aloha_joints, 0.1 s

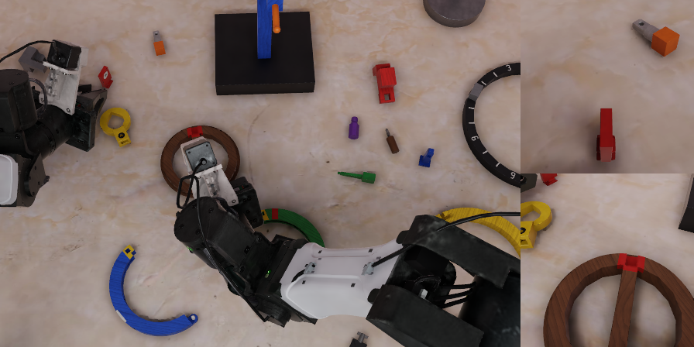R joints 62 117 55 27 32 21, 308 75 56, 80 36 -49, 40 -91 -1, 0. L joints 0 115 44 37 20 12, 460 248 29, 78 -34 -53, -39 -92 1, 21. Camera -6 -1 845, 39 0 -92, 0 -100 0
[-0.008, 2.007, 0.769, 0.646, 0.347, 0.212, 0.22, 1.083, 2.050, 0.962, 0.472, 0.551, 0.361, 0.00]

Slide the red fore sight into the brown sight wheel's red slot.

[-0.019, 2.041, 0.819, 0.672, 0.335, 0.192, 0.21, 1.083, 2.050, 0.962, 0.472, 0.551, 0.361, 0.00]
